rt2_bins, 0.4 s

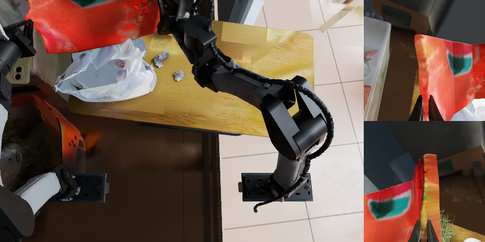R 476 33 243, 87 50 -2, 43 -78 -46, 9. L 391 362 250, 92 -18 -35, -5 -93 37, 9. Camera -2 0 871, 23 -3 -97, 0 -100 3

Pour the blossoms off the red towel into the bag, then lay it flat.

0 131 101 149 114 166 123 255 135 101 150 118 166 127 255
